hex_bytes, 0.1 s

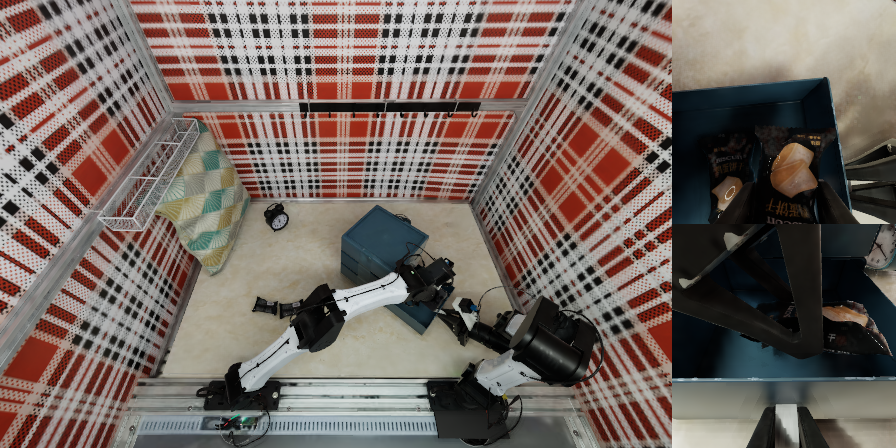R 342 856 337, -69 37 62, 67 1 75, 13. L 304 815 383, 50 83 26, 63 -14 -76, 40. Camera 895, 0 77 64, 100 0 0

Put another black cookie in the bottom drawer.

800800800800800800FFF80880081C7FE80A7F8925
